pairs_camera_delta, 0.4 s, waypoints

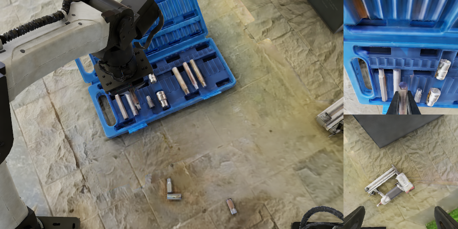R 500 -119 446, 6 -15 99, 100 3 -6, 94. L -92 -58 726, 3 37 93, 90 -41 13, 10. Camera 716, -4 -35 -94

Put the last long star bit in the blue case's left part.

R: position x=+0 y=+0 z=+0 | L: position x=+8 y=+1 z=+14 rotation rx=+0.2 ry=+1.1 rz=+1.3 grip=-10
